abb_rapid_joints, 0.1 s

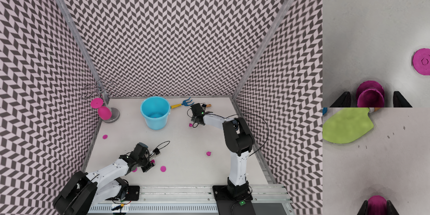R joints 19 119 78 -20 24 39, 477 -206 42, 54 -23 -81, -43 -90 -3, 23. L joints -34 63 16 -14 13 23, 169 145 23, 26 -46 -85, -86 -50 1, 50. Camera -102 65 887, 64 2 -77, 0 -100 -2
T_ROB_R: MoveAbsJ [19.5,118.8,78.0,-20.1,23.8,39.3], vmax, fine, tool0;
T_ROB_R: g_MoveTo 22.6;
T_ROB_L: MoveAbsJ [-33.5,62.8,16.3,-13.7,12.9,22.6], vmax, fine, tool0;
T_ROB_L: g_MoveTo 50.3;

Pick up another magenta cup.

T_ROB_R: MoveAbsJ [19.4,118.6,81.0,-25.4,24.1,39.1], vmax, fine, tool0;
T_ROB_R: g_MoveTo 16.2;
T_ROB_L: MoveAbsJ [-33.5,62.6,16.4,-13.7,13.0,22.6], vmax, fine, tool0;
T_ROB_L: g_MoveTo 50.9;
